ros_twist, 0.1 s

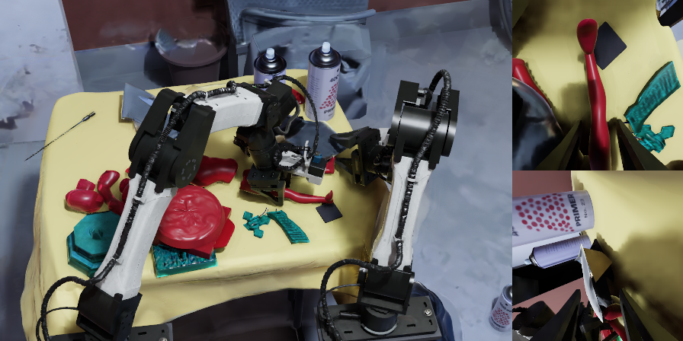R 390 -235 41, 68 64 -36, -38 -11 -92, 52. L 308 -108 19, -15 -29 -94, -91 42 1, 46. Camera -576 51 1125, 65 -8 -76, -12 -99 0

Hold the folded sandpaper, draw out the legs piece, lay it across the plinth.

right_twist: {linear: {x: 0.000, y: 0.000, z: 0.000}, angular: {x: 0.00, y: 0.00, z: 0.00}}
right_gripper: {position: 0.052}
left_twist: {linear: {x: 0.000, y: 0.000, z: 0.000}, angular: {x: 0.00, y: 0.00, z: 0.00}}
left_gripper: {position: 0.045}
